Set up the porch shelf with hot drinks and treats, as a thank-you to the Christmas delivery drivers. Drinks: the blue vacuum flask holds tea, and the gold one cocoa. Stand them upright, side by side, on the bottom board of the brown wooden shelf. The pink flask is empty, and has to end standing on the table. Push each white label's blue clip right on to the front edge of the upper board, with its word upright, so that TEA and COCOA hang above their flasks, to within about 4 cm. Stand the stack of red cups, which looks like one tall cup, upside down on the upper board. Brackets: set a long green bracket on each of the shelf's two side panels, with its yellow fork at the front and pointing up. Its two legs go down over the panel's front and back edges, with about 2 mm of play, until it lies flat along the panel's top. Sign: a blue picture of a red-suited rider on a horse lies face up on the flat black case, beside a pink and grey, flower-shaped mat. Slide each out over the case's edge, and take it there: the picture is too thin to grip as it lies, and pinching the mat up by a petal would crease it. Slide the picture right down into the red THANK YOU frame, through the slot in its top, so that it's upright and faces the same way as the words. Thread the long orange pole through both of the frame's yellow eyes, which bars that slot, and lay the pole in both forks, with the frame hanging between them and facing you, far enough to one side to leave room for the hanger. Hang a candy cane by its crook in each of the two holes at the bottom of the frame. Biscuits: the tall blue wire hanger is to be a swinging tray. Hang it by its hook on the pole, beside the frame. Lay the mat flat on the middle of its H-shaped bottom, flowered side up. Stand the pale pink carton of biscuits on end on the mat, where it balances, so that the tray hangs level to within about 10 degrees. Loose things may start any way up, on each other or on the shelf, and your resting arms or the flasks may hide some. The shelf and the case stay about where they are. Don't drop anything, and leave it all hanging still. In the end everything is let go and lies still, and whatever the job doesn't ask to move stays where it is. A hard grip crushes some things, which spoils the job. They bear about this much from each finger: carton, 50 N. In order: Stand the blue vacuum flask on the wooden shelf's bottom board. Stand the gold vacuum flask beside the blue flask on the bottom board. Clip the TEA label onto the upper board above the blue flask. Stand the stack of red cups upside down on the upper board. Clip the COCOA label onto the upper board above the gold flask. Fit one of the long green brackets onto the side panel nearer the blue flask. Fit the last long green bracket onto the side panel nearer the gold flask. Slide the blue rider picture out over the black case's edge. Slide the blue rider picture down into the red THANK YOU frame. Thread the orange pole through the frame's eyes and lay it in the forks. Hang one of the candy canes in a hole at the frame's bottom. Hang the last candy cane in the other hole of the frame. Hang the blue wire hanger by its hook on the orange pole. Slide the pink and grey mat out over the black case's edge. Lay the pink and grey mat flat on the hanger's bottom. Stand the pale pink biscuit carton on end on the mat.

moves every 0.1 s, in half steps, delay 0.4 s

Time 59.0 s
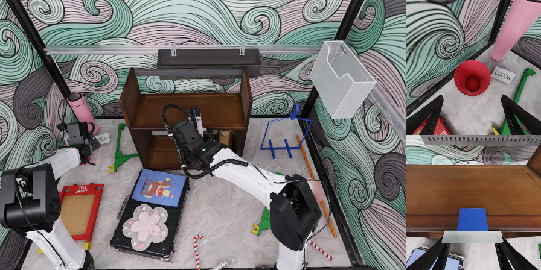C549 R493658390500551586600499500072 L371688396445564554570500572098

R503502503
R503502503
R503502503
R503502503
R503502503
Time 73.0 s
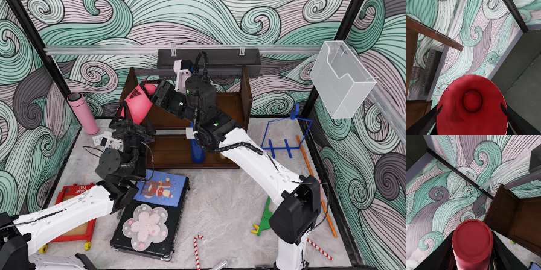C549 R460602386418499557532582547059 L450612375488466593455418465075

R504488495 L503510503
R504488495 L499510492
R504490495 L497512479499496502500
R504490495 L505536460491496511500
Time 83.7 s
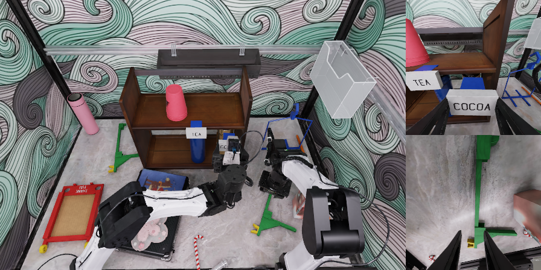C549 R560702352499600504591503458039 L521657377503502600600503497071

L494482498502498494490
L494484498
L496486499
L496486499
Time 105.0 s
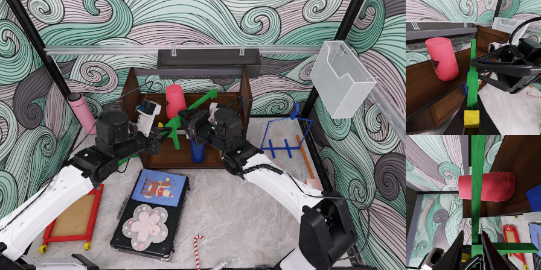C549 R482628383425509565507600495032 L473633373564532570575491435013

R528524495494506495500 L489480485498508514490
R516536506491506492500 L482470477495512522490
R510540513489506491500 L474444481499510523490
R510538513491506492500 L468438486500506521490
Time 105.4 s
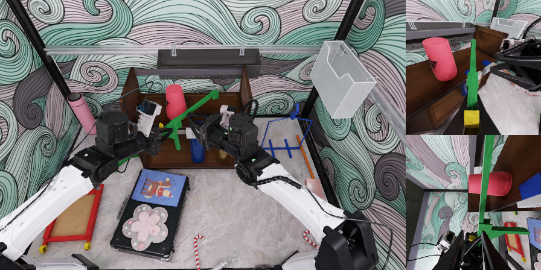C549 R490623376424505565504600498032 L473634372566532568574491433013

R510536513491506492500 L465448492497500519490
R510534513491506492500 L464458496495496519490
R508530512492506494500 L460464501491488516490
R505524509494504495500 L455462507493480515490
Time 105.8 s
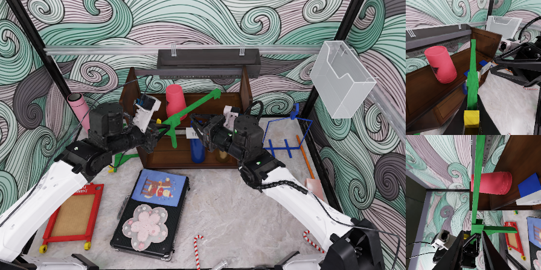C549 R491623374424504565504600498032 L472625370567535565571497429013

R504518508 L448462512494472513490
R501510508 L445458516495466512490
R499506507 L441460518495460509490
R499504504 L441464518495458506490
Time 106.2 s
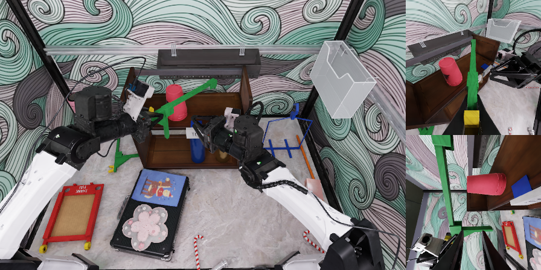C549 R492625374425508565506600496032 L468614370564538567571502430013

L437474515492454504490
R500496500 L436480514492454501490
R500496500 L425482515494446498490
L415480515500440494490
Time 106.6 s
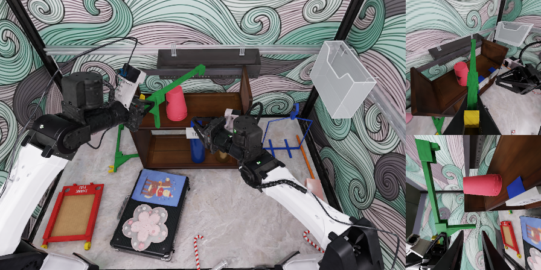C549 R492627375425510566508600494032 L463605372554538575579506439013

R500496500 L405486514503434490490
R500496500 L398488513509432486490
R498496499 L410506508510438488490
L425518502512444489490
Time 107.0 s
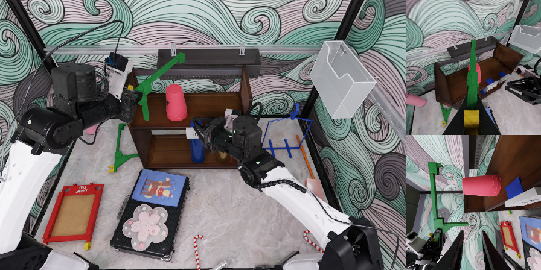C549 R492627375426510566508599494032 L455600374539538584590505457013

L446522505513456490490
L462522508512464492490
L478510508511476493490
L482500509511482493490
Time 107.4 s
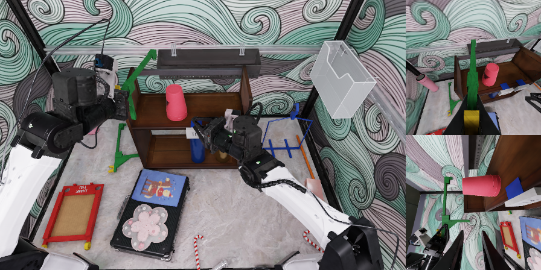C549 R493627376426510566508599494032 L445603376516537591598503482013

L482492509509486495490
L482492509508488496490
L484494510507490498490
L484500513505490497490
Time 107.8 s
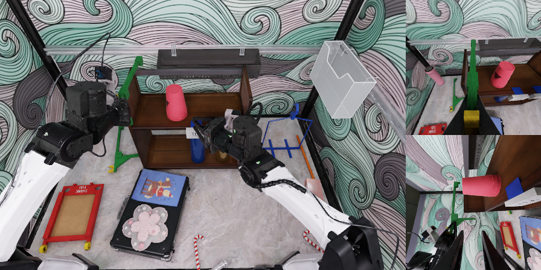C549 R493627376426510566508599494032 L441610378503536593600502496013

L486506514504492498490
L486508517503492500490
L484506516501492498490
L487506512500492500490
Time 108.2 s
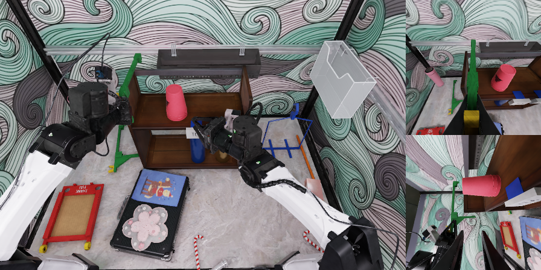C549 R493627376426510566508599494032 L441610380503534594600500497013

L488506511500494500490
L489504507
L488504505
L488504505
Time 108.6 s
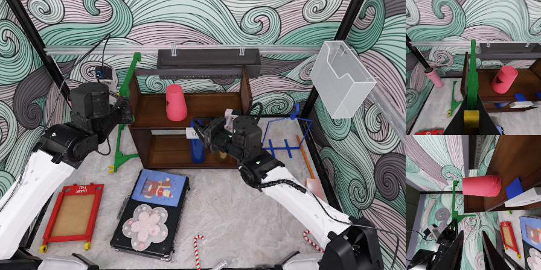C549 R493627376426510566508599494032 L441611382502532595600500498013

L488506505
L489504504
L493504502
L496502502
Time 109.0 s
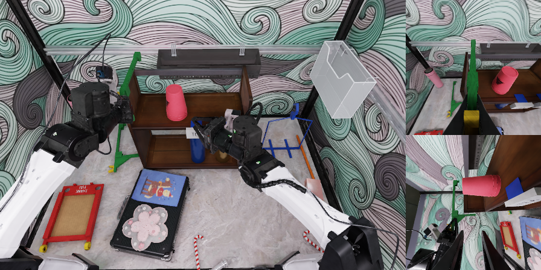C549 R493627376426510566508599494032 L441611382502532595600500498013

L496502502
L497502500
hold
hold
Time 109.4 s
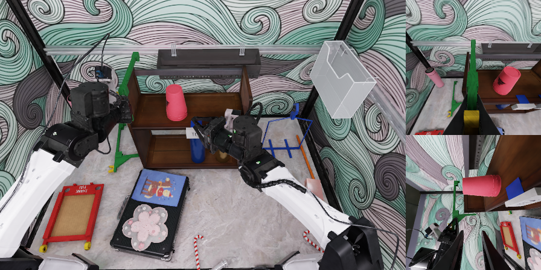C549 R493627376426510566508600494032 L440611383501532595600500499013

hold
hold
hold
L498502499500500503490
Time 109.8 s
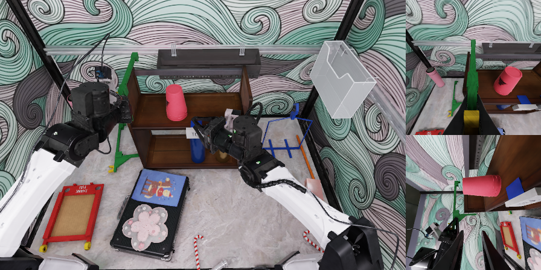C549 R493627376426510566508600494032 L440611383500532595600500500013

L496502499499500507490
L487504500500500516490
L480502499499502523490
L477504499498502527490
L477500499500502528490
L486502498499502526490
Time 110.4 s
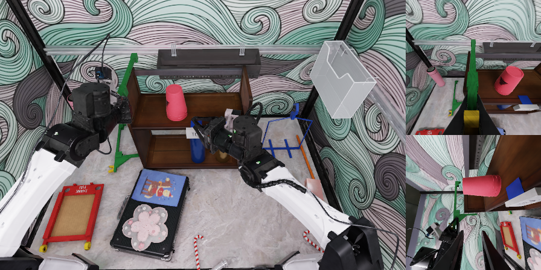C549 R493627376426510566508600494032 L439612383499533594600501501013

L490504499500502521490
L493502502501502514490
L496502505502502510490
L498502506502502507490
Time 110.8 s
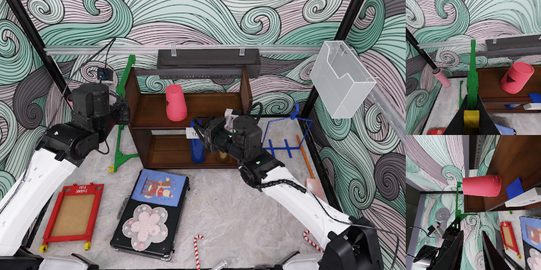C549 R493627376426510566508600494032 L436614384495534594599511501013

L496504507
L498506506
L497508503
L496506502504502501490
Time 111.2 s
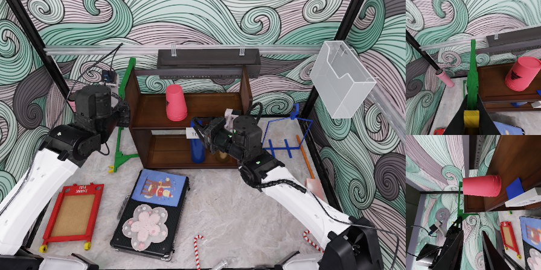C549 R493627376426510566508600494032 L436616384493535594598518500013

L494506500
L490500499
L490496499
L487494500
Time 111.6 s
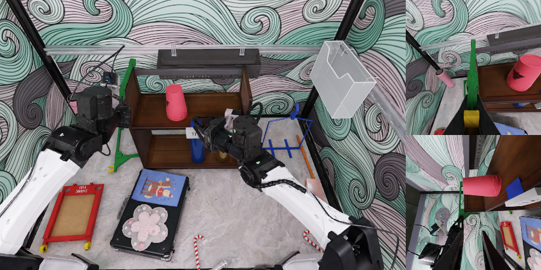C549 R493627376426510566508600494032 L435618385493534594598519501013

L486494498504502498490
L488496498504500493490
L488496498502500488490
L490498497502500486490
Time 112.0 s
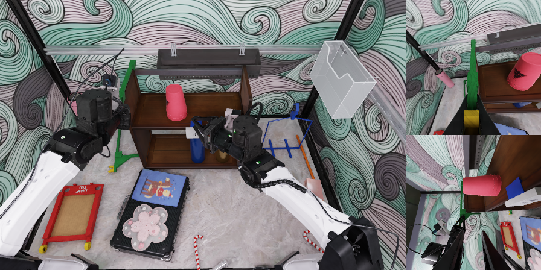C549 R493627376426510566508600494032 L435619385493534594598518500013

L491500498501500480490
L494502495501502480490
L495504496500502479490
L498506496499502483490
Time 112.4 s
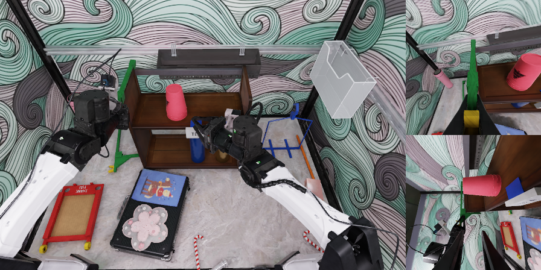C549 R493627376426510566508600494032 L434619385495533594599515499013

L500508494499500486490
L501510496498498490490
L502510494498496493490
L502508494
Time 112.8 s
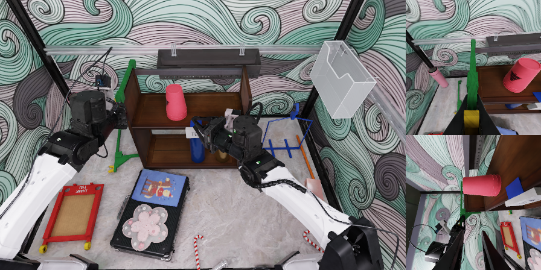C549 R493627376426510566508600494032 L434619385499533594600506499013

L502508494500496500490
L501512493
L498514493502498501490
L495512493
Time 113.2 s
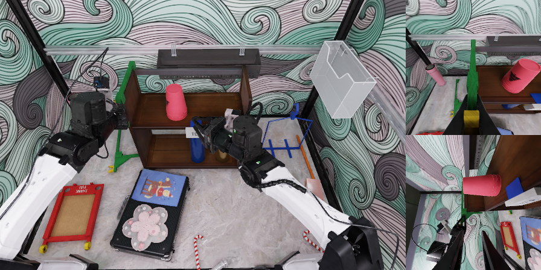C549 R493627376426510566508600494032 L434621386499534594600501500013

L498510493500502500490
L499508492
L499508492
L498508493
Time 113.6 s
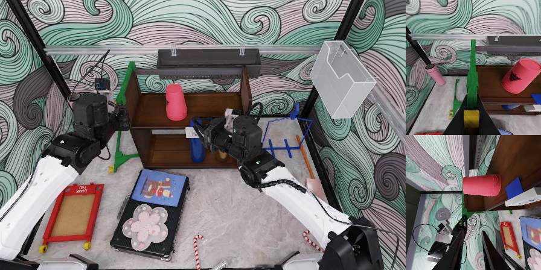C549 R493627376426510566508600494032 L435622386499533595600500501013

L500508494
L500508494
L500508494
L500508494
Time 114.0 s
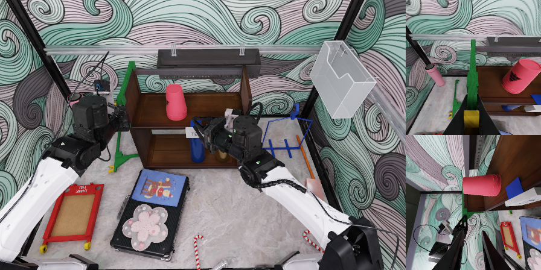C549 R493627376426510566508600494032 L435622385499532595600500501013

L500506494
L500508494
L500506494
L500506494
L500506494
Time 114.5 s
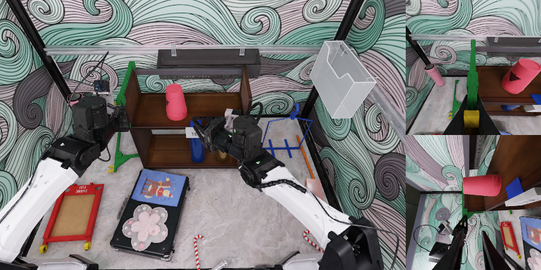C549 R493627376426510566508600494032 L434622385499531595600500501013

L500506494
L500506494496500502521
L498506496496500502521
L500506497497500503518
L503490505
L505482507510500498500
L504478508510500498500
L505478507510500498500
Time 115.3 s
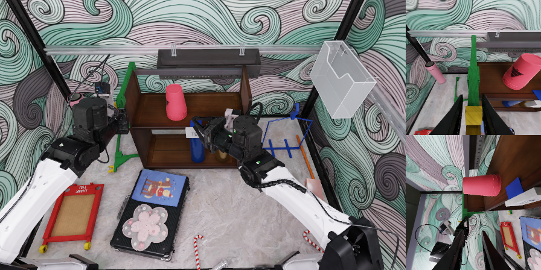C549 R493627376426510566508600494032 L434625384499536593600501501033

L505482507508500496500
L503486505507500498500
L500490503
L500496503
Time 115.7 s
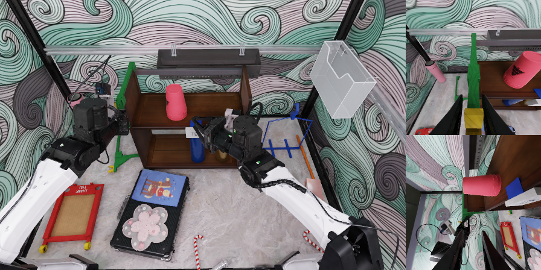C549 R493627376426510566508600494032 L434625384499536593600502501033

hold
hold
hold
hold
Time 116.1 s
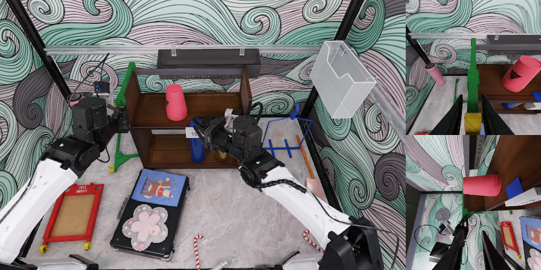C549 R493627376426510566508600494032 L434623385499533595600500501033

L498502496
L498502490
L498498480497500500500
L497496469
L498496459494498500500
L499496455
L497498453493498502500
L496500455494498500500
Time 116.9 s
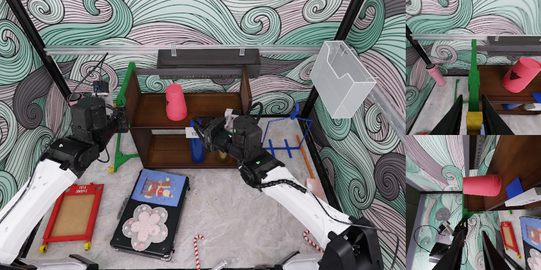C549 R493627376426510566508600494032 L434622384499532595600500501033

L497500453494498498500
L499500452493500496500
L501510452491502489500
L503518453487504484500
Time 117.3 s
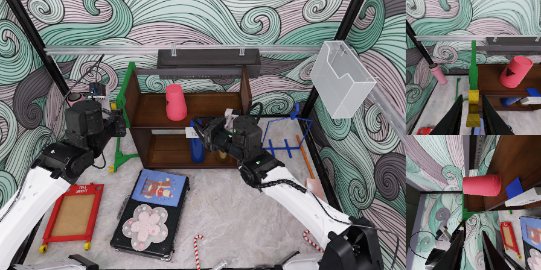C549 R493627376426510566508600494032 L434620378499531595600501501033

L499528455487506476500
L500540456483508470500
L493558465481508466500
L482566475481506466500
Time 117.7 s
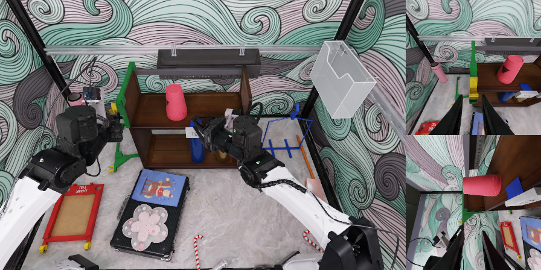C549 R493627376426510566508600494032 L434617371500531595600499500033

L472580490479502469500
L472582500479502472500
L470588514477502478500
L469592524476502482500
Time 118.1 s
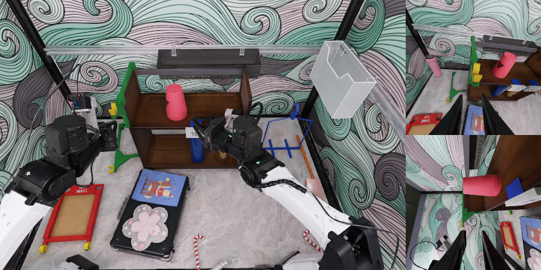C549 R493627376426510566508600494032 L432621365506534594599486498033

L462606542468502491500
L458622556460500498500
L454634574452502504500
L456640580448504509500
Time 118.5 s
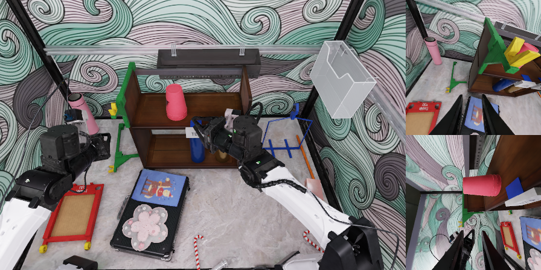C549 R493627376426510566508600494032 L424634365506544590597477505033

L459628586447508510505
L461608590451510511505
L462604588450510510500
L462612580447510510500
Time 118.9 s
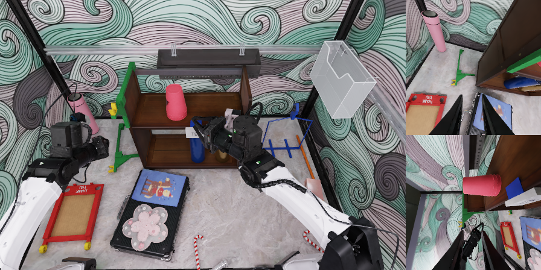C549 R493627376426510566508600494032 L415654374502563577597479514033

L461622569441508508500
L458628556438506508500
L460624557445506506500
L464620558452504504500
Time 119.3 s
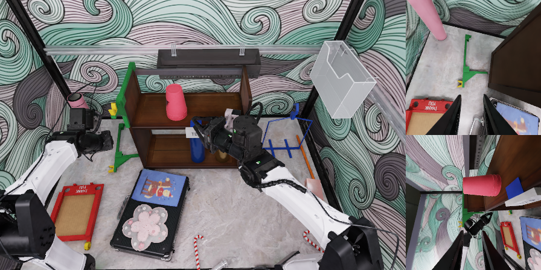C549 R493627376426510566508600494032 L408673391499581559598489516038

L474594546466504503500
L482572534476502501500
L489544504482500500500
L491522492487500500500
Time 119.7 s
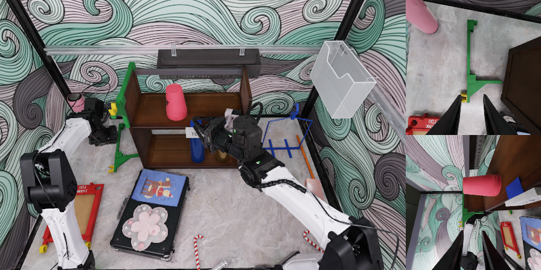C549 R493627376426510566508600494032 L402691408497592538599497515038

L493518481487498500500
L493518481487498500500
L493518481488498498500
L494518482488498498500
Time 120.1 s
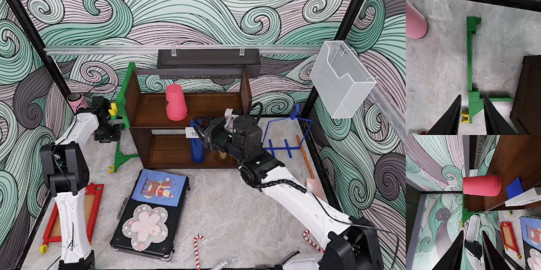C549 R493627376426510566508600494032 L400700416497595532599499513038

L494516485490498499500
L498514490493498499500
L500512494
L500506497
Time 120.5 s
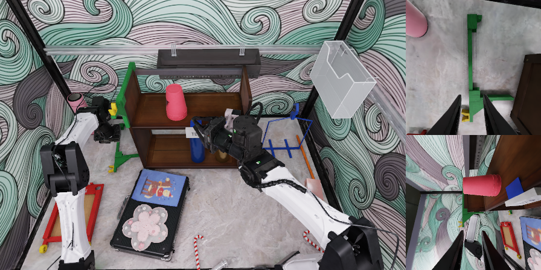C549 R493627376426510566508600494032 L400700415496595530599500513038

hold
hold
hold
L499506507
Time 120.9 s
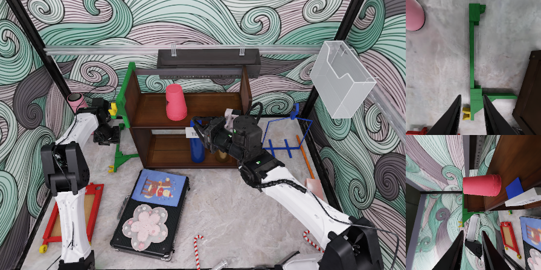C549 R493627376426510566508600494032 L399702414497596526599500514038

L498512512503500500500
L496530517506500500500
L494546523506498500500
L495562522
L496576515498500499500
L499570507
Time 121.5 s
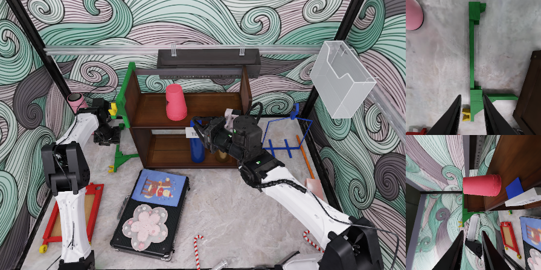C549 R493627376426510566508600494032 L399703414497596526599500514038

L500558506497500497500
L500536503
L502524504
L502516501
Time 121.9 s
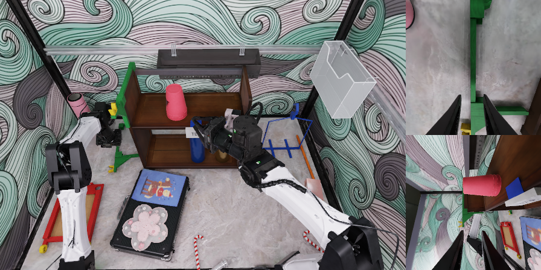C549 R493627376426510566508600494032 L398711417496596527599500514038

L503514500
L503514497
L504516495
L502516494
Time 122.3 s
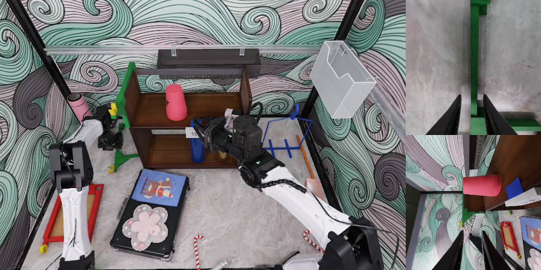C549 R493627376426510566508600494032 L398716418496596526599500515038

L502516494
L502512494497500500463
L503506497498500499463
L503502500500500500484
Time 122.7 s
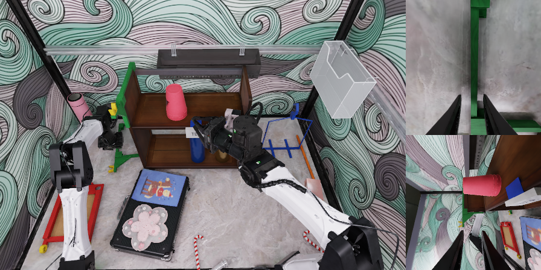C549 R493627376426510566508600494032 L398716418496596527599500515038

L503502500500500500491
L500502500500500500491
L500502500500500500491
hold
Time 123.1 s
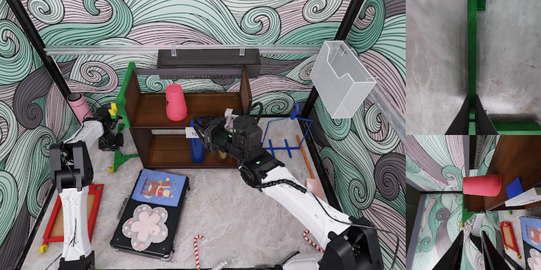C549 R493627376426510566508600494032 L398718417497596526599499515010

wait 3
R504502493507500488500 L502494494497500500491
R507506485516500474500 L502486491494500500491
R518518466536498436500 L508464494500516500491
R530530449553496403500 L513440497503532500491
R533526433563490388500 L515418497511550499491
R535522430565488385500 L518394497519560495491
R537522434563486388500 L517374480525556492491
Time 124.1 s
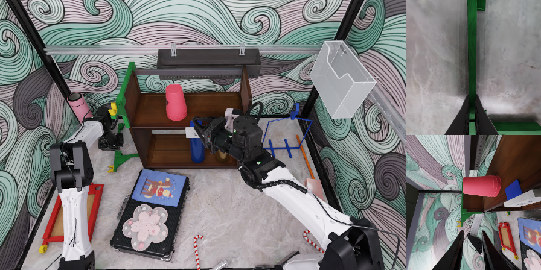C549 R493627375426511567513599498032 L398718417497596526599500514010

R536526439560486388500 L514360470529546490491
R536530442559486390505 L515360460530530489491
R535530443559486390505 L518368457530516486491
R536528442560484391500 L524384450524500481491
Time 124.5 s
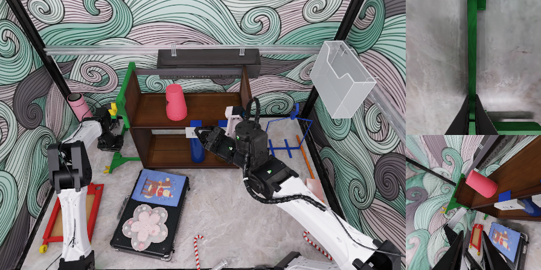C549 R496627364431523569554579528032 L399716415503597525600498495010

R536526444562484392500 L527394447519488477491
R538526446560484394500 L529404444516476474491
R537530447560484394500 L532408440513464472491
R533544452557484391500 L536412439510454469491
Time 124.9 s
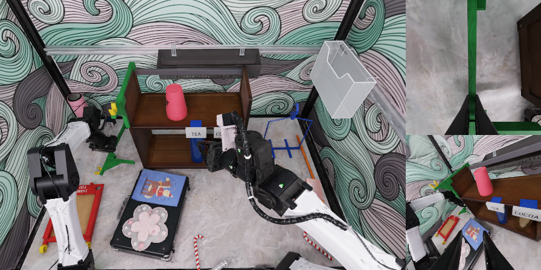C549 R499627354438532572578534552036 L400703405512595530598494483010

R532554456556484390500 L539416441507446467491
R526564459551482389505 L546422439505436463491
R522564461550482388505 L553426437504428461491
R512562463549480389500 L565430432501420459491
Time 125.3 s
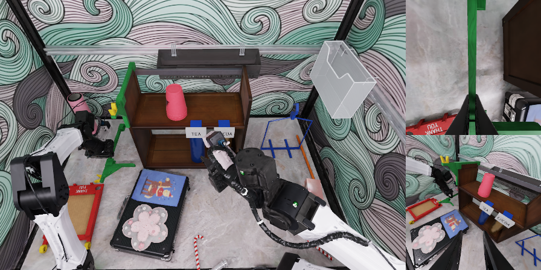C549 R502626343444533576575479563036 L404696393517593533599484494010

R506562465549478389500 L574428431500414456491
R498560472550476391500 L582430430499412455491
R489558475551474389500 L586434429497410453491
R480554480554474392500 L588438433498418456491
